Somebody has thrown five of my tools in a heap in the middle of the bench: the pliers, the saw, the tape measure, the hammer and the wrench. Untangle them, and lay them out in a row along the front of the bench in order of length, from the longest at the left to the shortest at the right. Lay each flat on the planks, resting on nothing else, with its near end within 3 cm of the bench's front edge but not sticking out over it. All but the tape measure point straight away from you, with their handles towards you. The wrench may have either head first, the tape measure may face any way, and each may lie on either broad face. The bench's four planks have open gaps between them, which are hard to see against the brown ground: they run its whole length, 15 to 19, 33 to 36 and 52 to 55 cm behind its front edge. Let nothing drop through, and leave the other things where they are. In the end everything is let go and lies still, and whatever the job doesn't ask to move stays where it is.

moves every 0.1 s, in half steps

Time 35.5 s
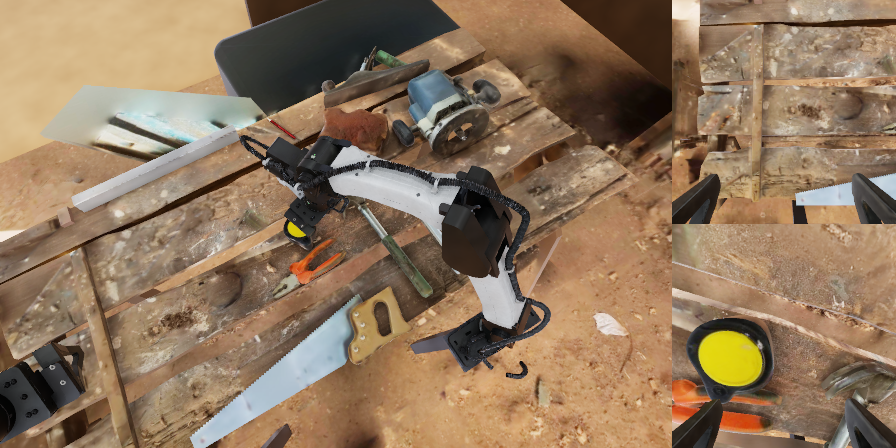C568 R490679329493599514565494576086 L407620248476586544588500548094

R428510461489484504507
R462504473491490500500
R486494482492494498500
R493490486494496499500
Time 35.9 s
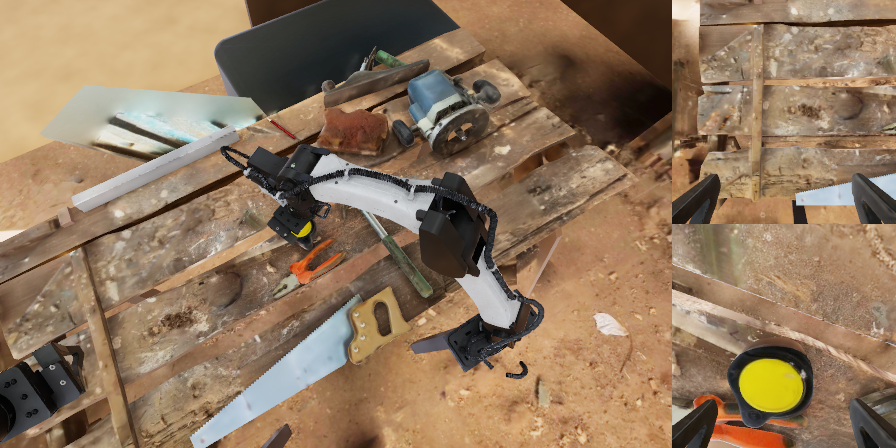C568 R481682326490599511561497579093 L407620248476586544588500548094

R495490487495496497500
R498492486495496497500
R498492486495496497500
R498492486495496497500
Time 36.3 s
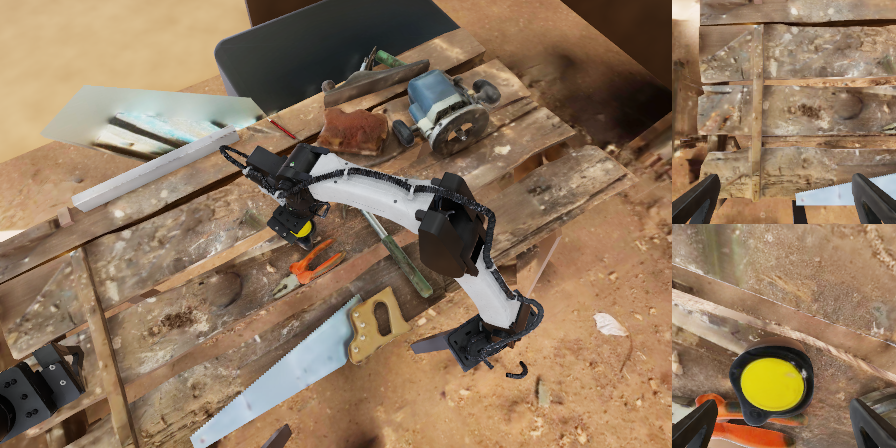C568 R480682326490599510561498580093 L407620248476586544588500548094

R497494488
R499496488
R500500491
R500500496
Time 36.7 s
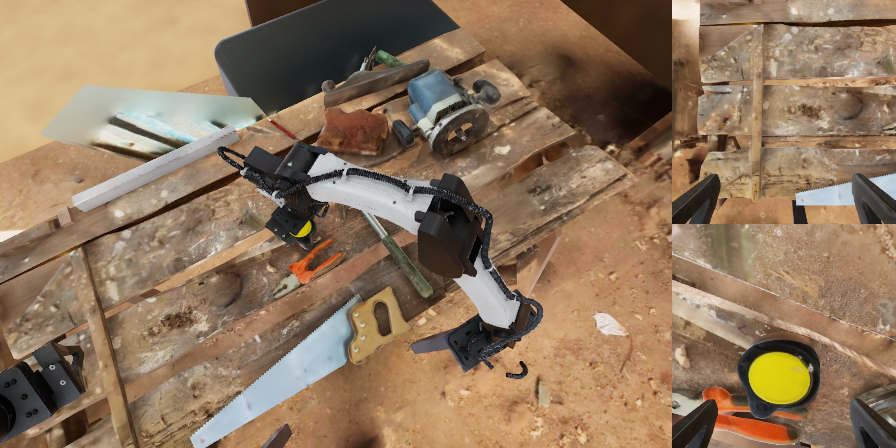C568 R480681324491599508560499580093 L407620248476586544588500548094

hold
hold
hold
R499500502501498503500
R497502501501496503500
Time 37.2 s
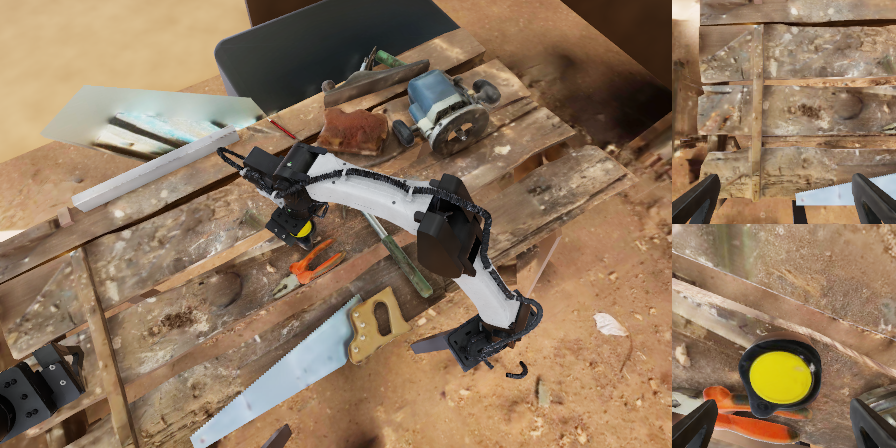C568 R480681324491599508559499581093 L407620248476586544588500548094

R495506502502490501500
R495508502502484501500
R493516501501482503500
R492524503501484503500
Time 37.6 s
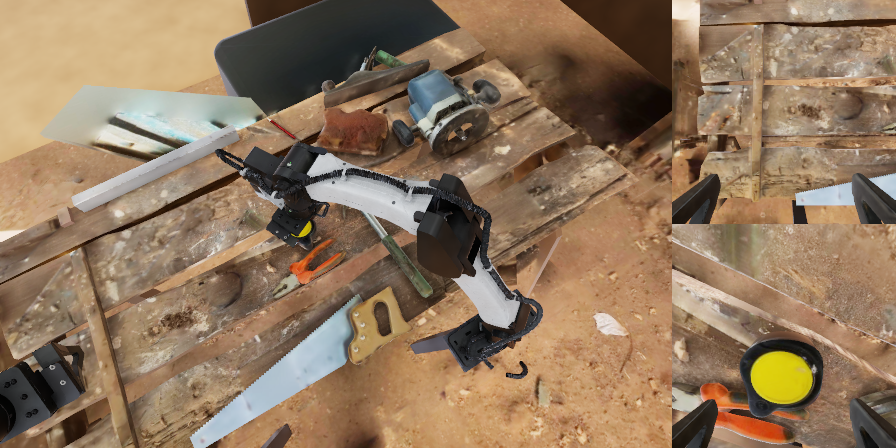C568 R480681324491599507553499585093 L407620248476586544588500548094

R492538503499490502500
R491550505500494500500
R490560506
R489564508
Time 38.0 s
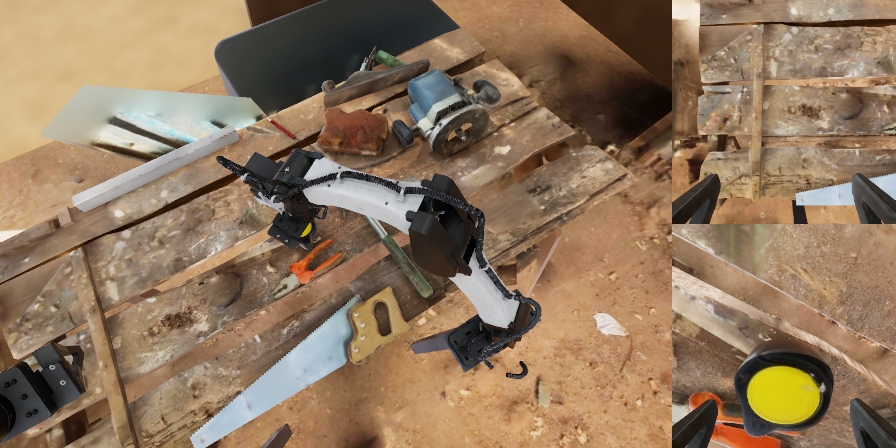C568 R480687324492600506550499586093 L407620248476586544588500548094

R489556508
R489546508
R489532508502500505500
R490522506502500505500
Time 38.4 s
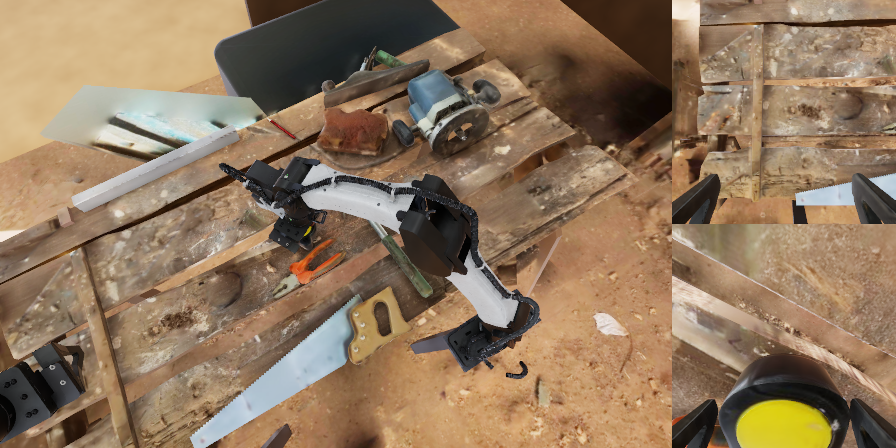C568 R479693324492599506550499587093 L407620248476586544588500548094

R493518505
R496516505
R498516504
R498514504
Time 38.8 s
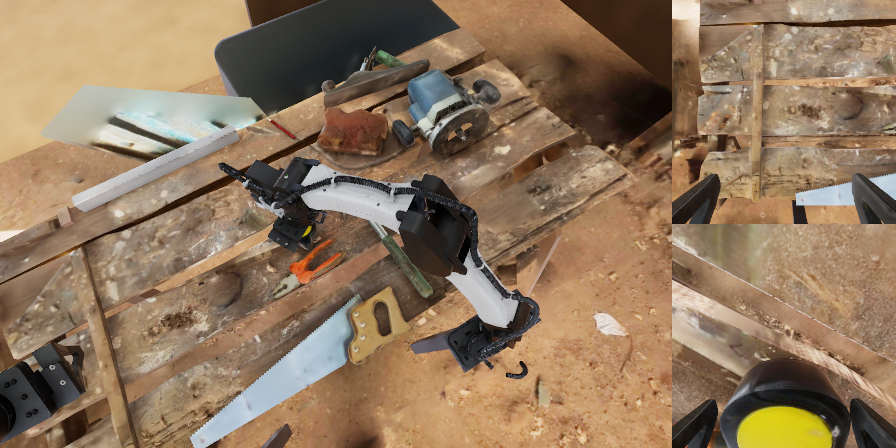C568 R479693324491599506550499587093 L407620248476586544588500548094

R498516504
R500512504
R498508504
R498504504
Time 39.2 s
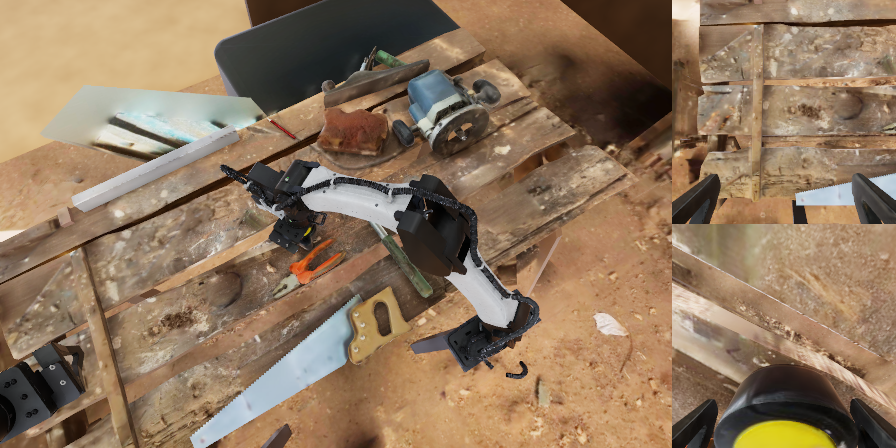C568 R478695324490599507550499587093 L407620248476586544588500548094

R501500503
hold
hold
hold
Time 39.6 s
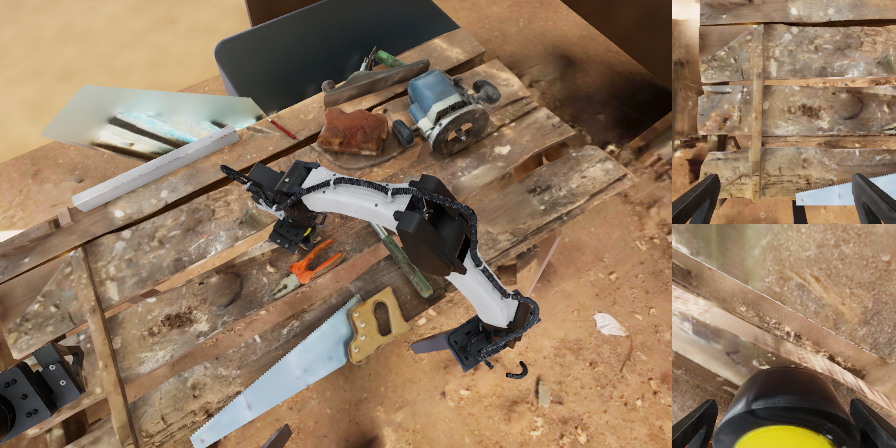C568 R478695324490599507550499587093 L407620248476586544588500548094

hold
R500498500500500500460
R500498500500500500460
R500498500500500500467
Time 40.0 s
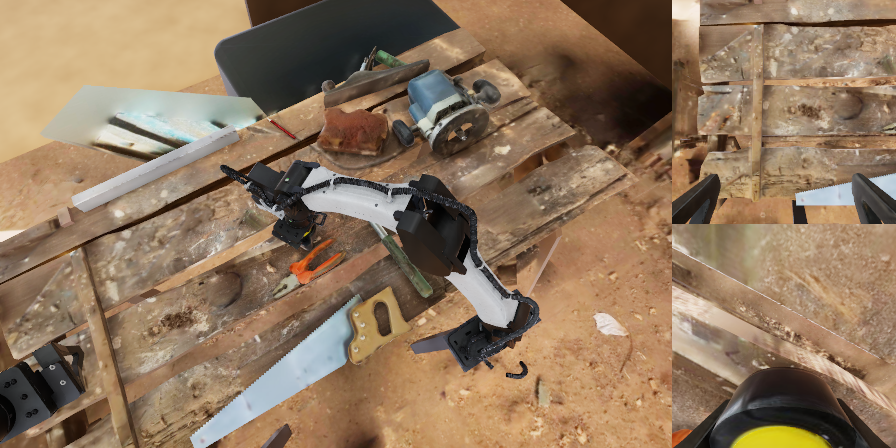C568 R478695325490599507550499587068 L407620248476586544588500548094

R500498500500500500475
R500498500500500500475
R500498500500500500475
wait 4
R500478500501500503490
R499460502504500506490
R505418498505500507490
R512378494505500509490
R531370495505502509490
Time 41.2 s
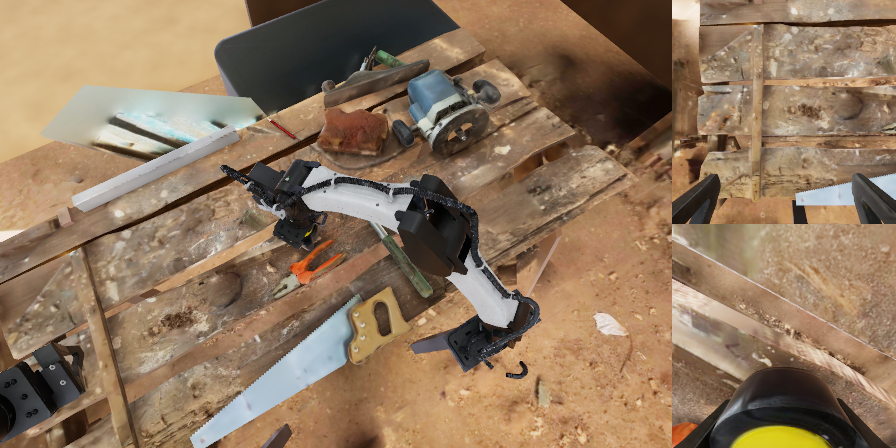C568 R480693324492599506550499587068 L407620248476586544588500548094

R545368499506502512490
R584392505506504510490
R623428512504508506490
R658456522505512504490
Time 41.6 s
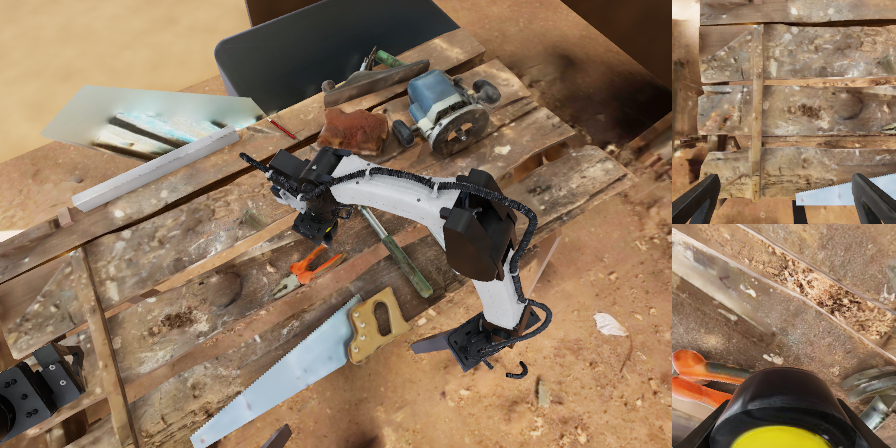C568 R495683322493600505552500586068 L407620248476586544588500548094

R662464531507514508490
R657460537511516514490
R650458538515518516490
R650464538516520517490
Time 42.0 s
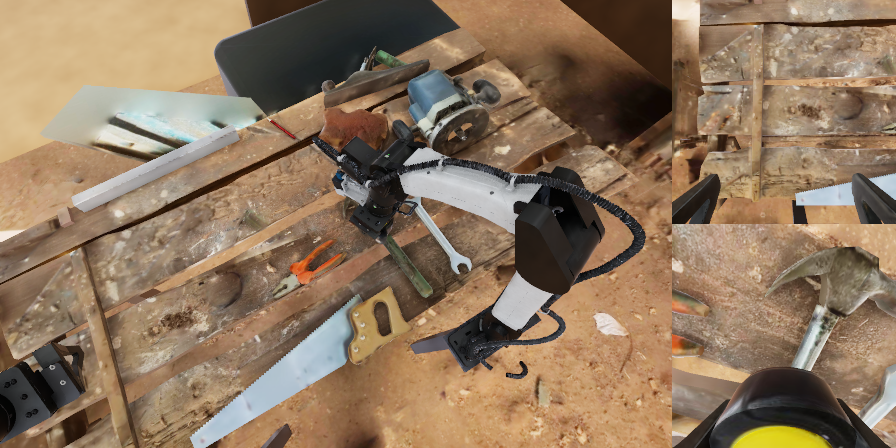C568 R525682325495600504562500578068 L407620248476586544588500548094

R656472535514522513490
R660478532513522511490
R662482533514522509490
R662486531513520506490
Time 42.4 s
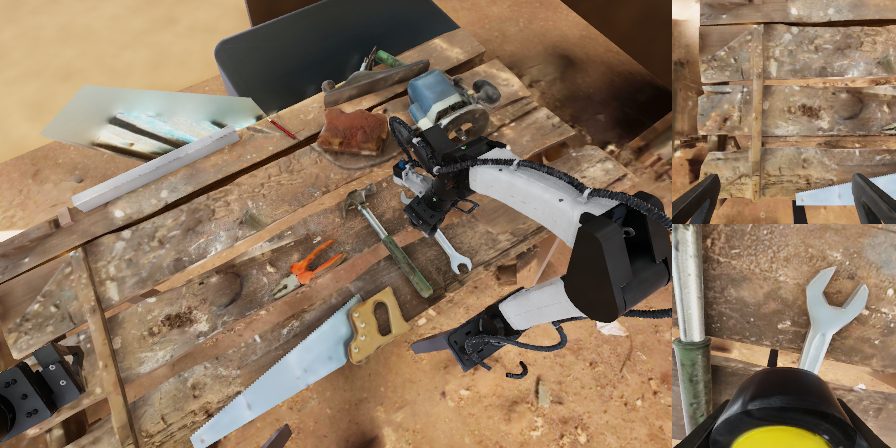C568 R554682329495600506576500565068 L407620248476586544588500548094

R663490529513518504490
R664494527512514503490
R667496526513512502490
R667498526513506502490
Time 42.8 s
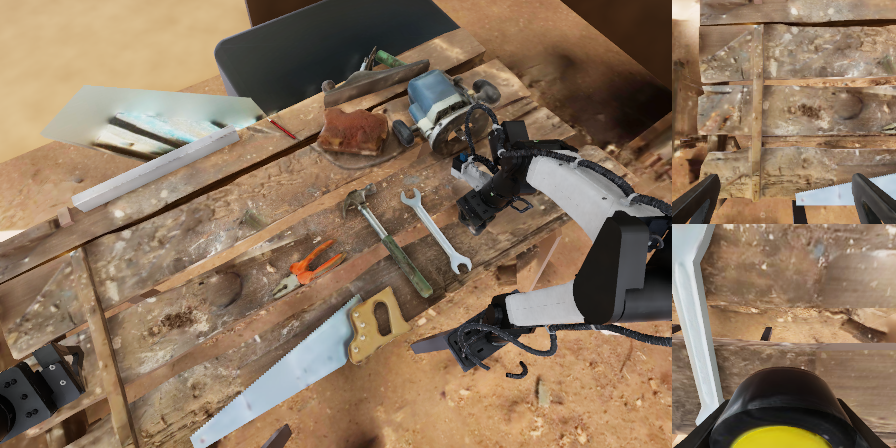C568 R584684332495600507586500551068 L407620248476586544588500548094

R667502526513500500490
R657508524509494500490
R645508530509492500490
R611496537512488499490
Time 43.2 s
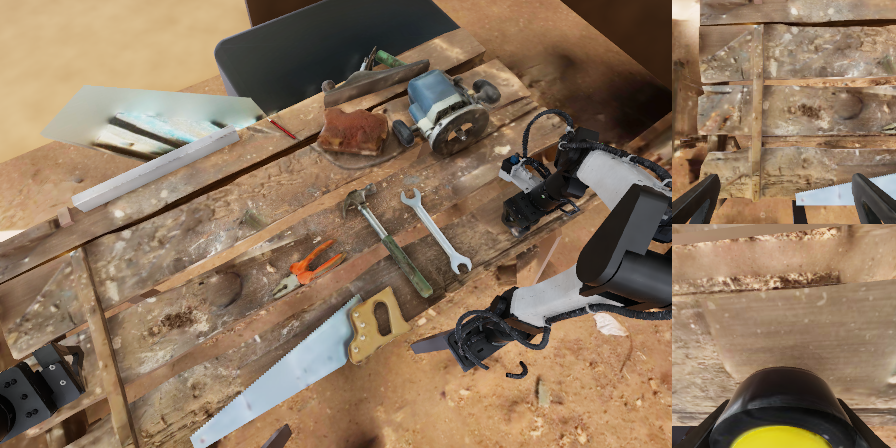C568 R607688331494600506589502545068 L407620248476586544588500548094

R580488536514488498490
R543484530512488497490
R520482523512490499490
R509488522510494498490
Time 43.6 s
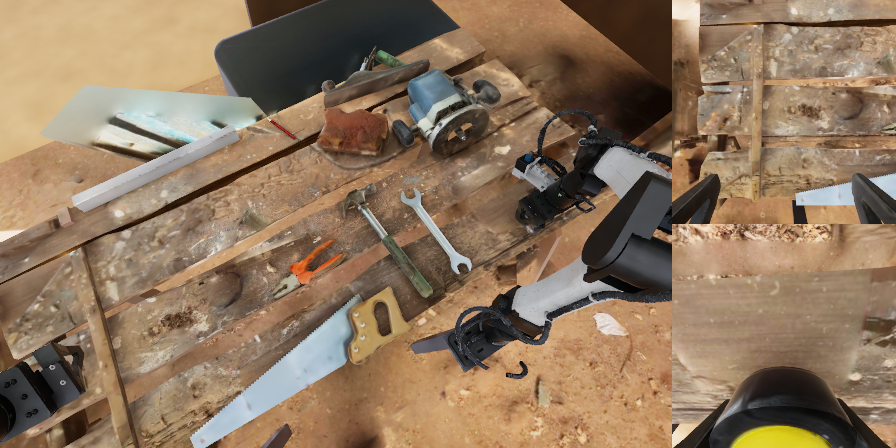C568 R616689334494600508587501549068 L407620248476586544588500548094

R510492525510496498490
R513510528510498498490
R513526528510500498490
R510526525507500499490
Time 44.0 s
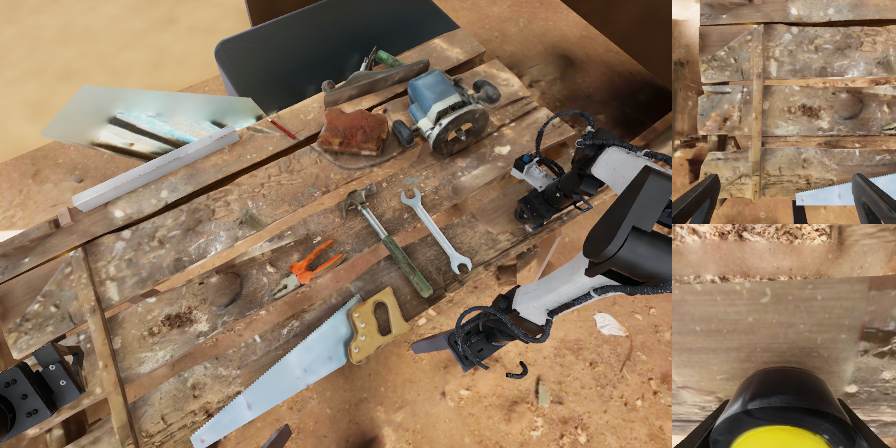C568 R618692336495599509587500550068 L407620248476586544588500548094

R506524516
R503512508
R500506504504500502490
R500500504
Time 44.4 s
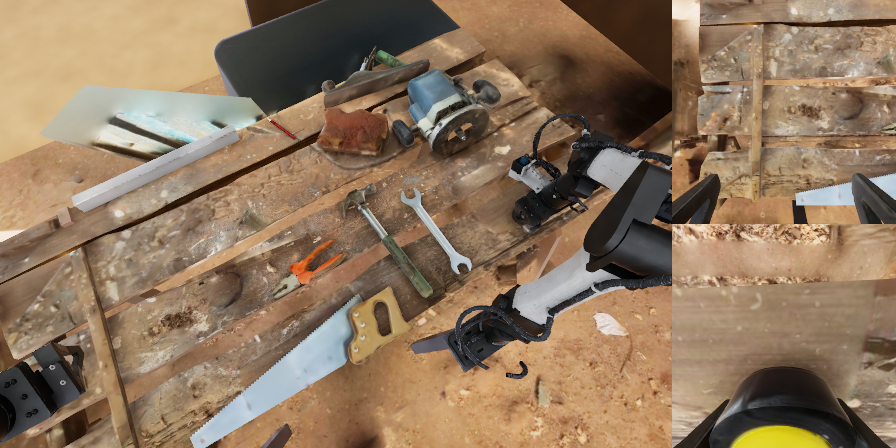C568 R618695336495599509586500550068 L407620248476586544588500548094

R500500504
R500500504
R500500504
R500500504
R500500504
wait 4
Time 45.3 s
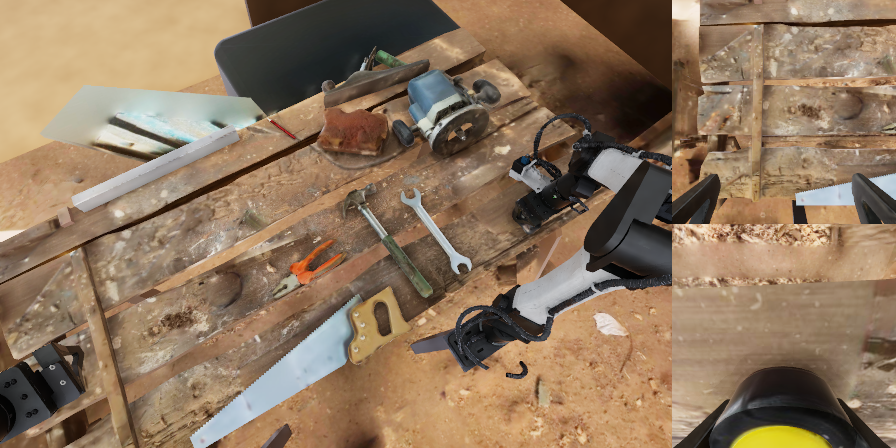C568 R618695336494599510587500550068 L407620248476586544588500548094

hold
R500498500500500500522
R499498497500500500522
R499496497500500500519
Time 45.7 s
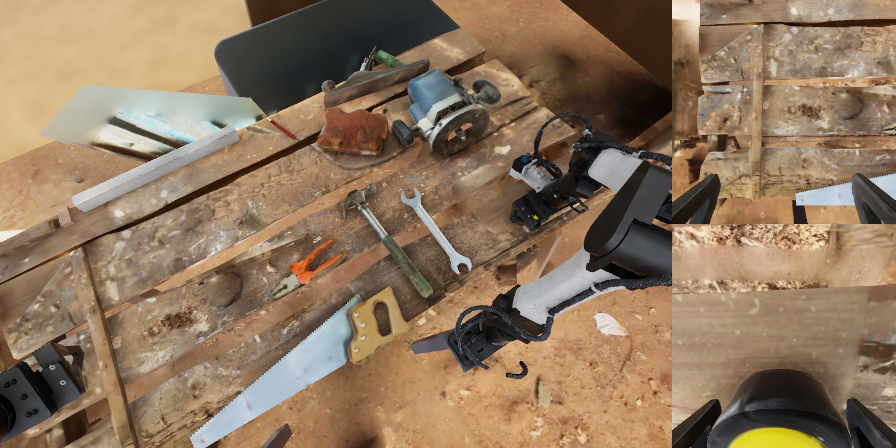C568 R618695337494599511586500550088 L407620248476586544588500548094

R500494496
R499484488
R500474482494500499500
R500438476494500499500
R500404471494500499500
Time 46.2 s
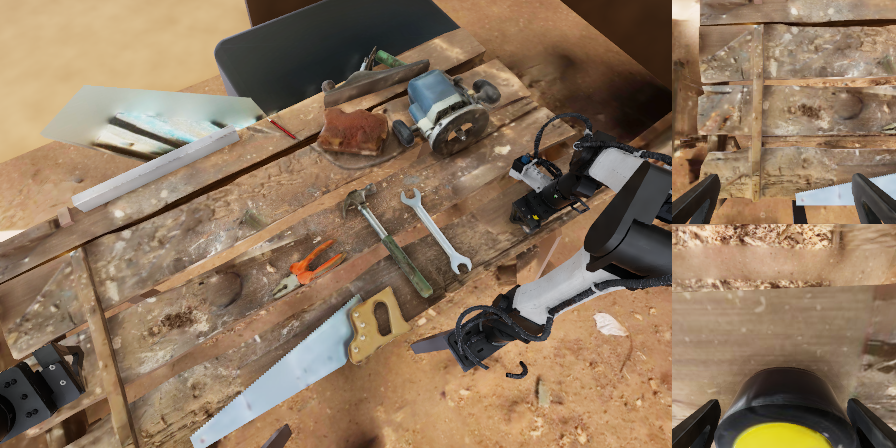C568 R618693337493599510586501551089 L407620248476586544588500548094

R500396476497496496500
R493408477500492496500
R457446464495480496500
R428470457493470497500
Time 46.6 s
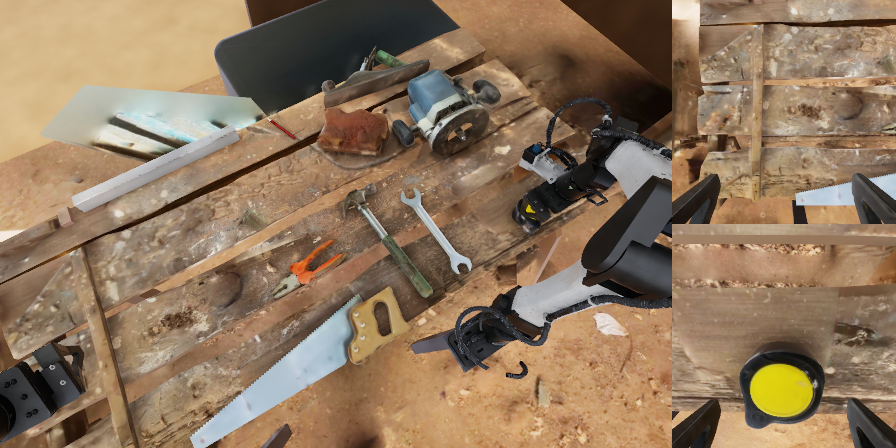C568 R618683337494599513585498553089 L407620248476586544588500548094

R382482450493454492500
R348490438491442491500
R332492433493434488496
R338494431493432486500
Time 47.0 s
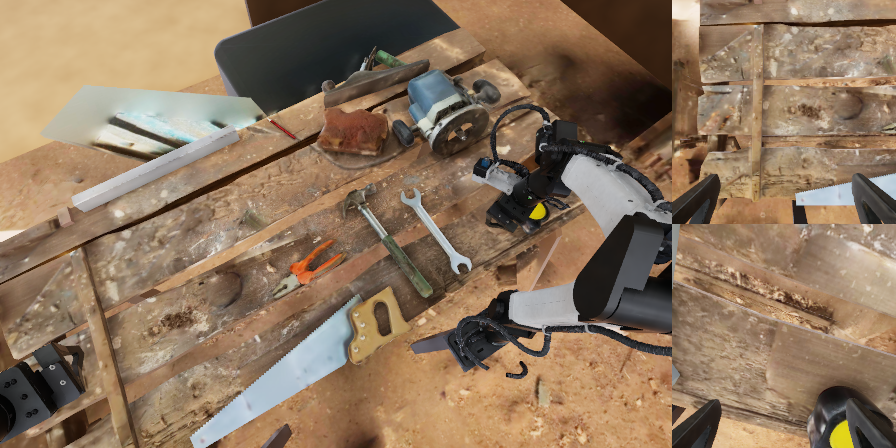C568 R591682331491599511560496580087 L407620248476586544588500548094

R344496432493432481500
R350498433494434480500
R354500435496438480500
R359500437499440479500
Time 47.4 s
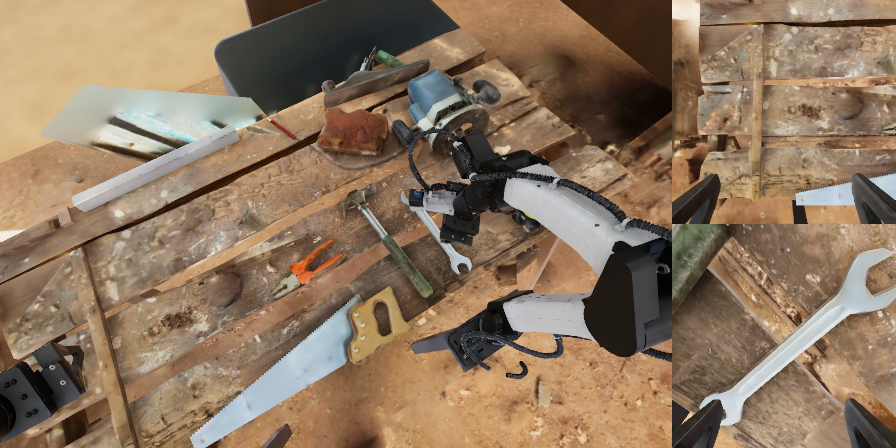C568 R560682322489599506517496598086 L407620248476586544588500548094

R361502443499442479500
R360500455501440480500
R354494466505440485500
R353492470507438486500
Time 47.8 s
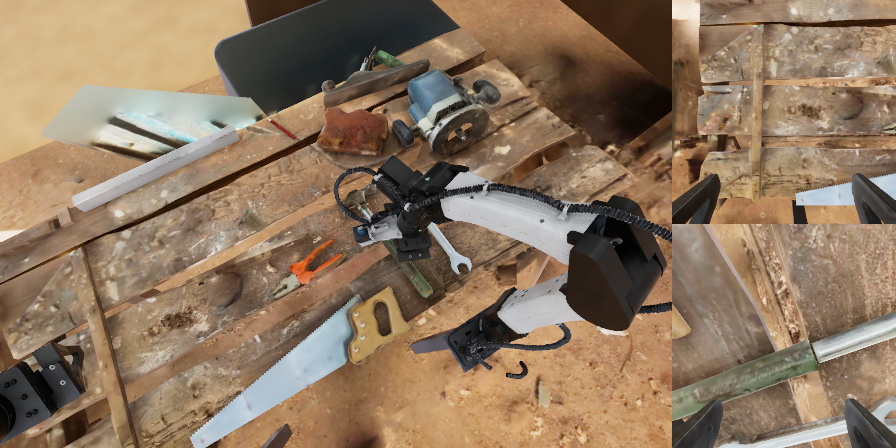C568 R533684314492600499478499597086 L407620248476586544588500548094

R349492468509440486500
R350494466509438486500
R355496464506446487500
R362496465507452486500
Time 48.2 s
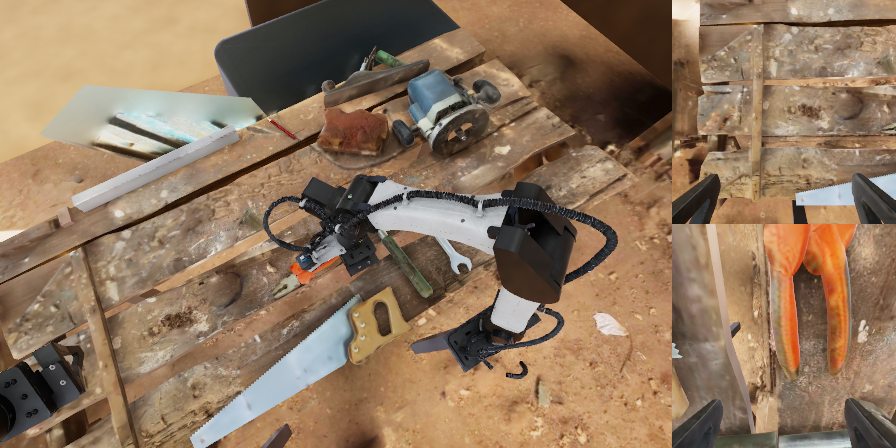C568 R503685308492600498448497585086 L407620248476586544588500548094

R389496469507466486500
R414494472507476486500
R463492480506488483500
R492492489506494483500
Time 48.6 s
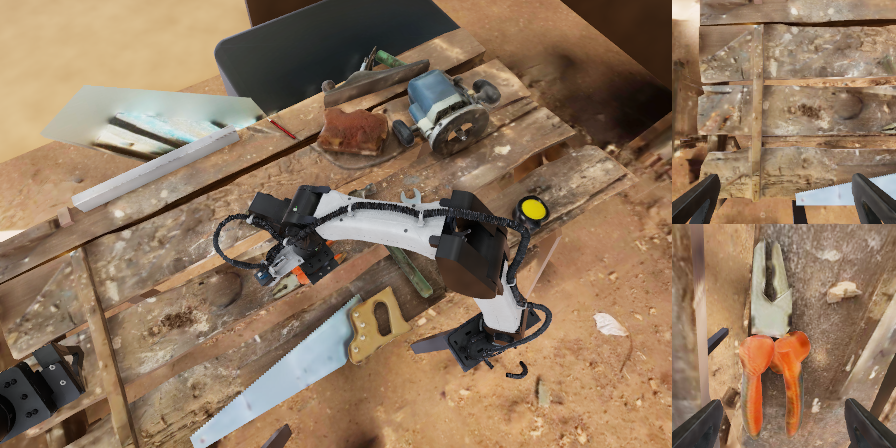C568 R485686304491600498437496578086 L407620248476586544588500548094

R518494495506498483500
R523494498507500486500
R522494500507500486500
R520494501507498486500
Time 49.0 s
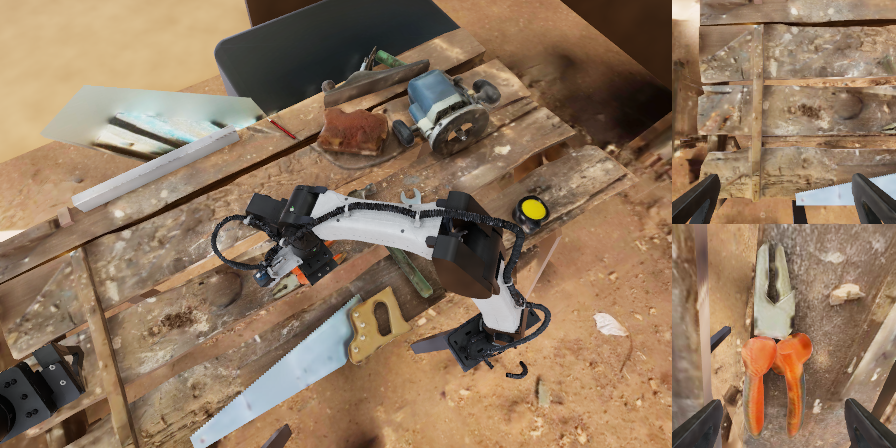C568 R485686304493600497437498577086 L407620248476586544588500548094

R520494501509498486500
R517494501508498488500
R515496501507500490500
R511496501505500494500
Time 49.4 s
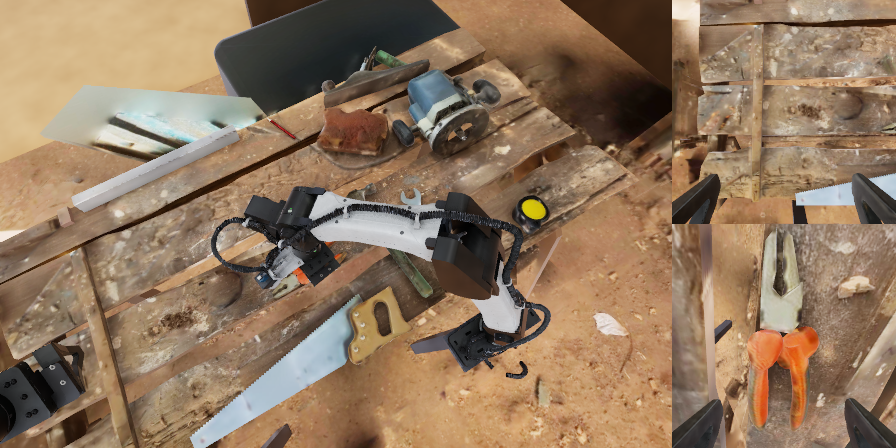C568 R487685304496600499436499577086 L407620248476586544588500548094

R506498501
R504500502
hold
hold
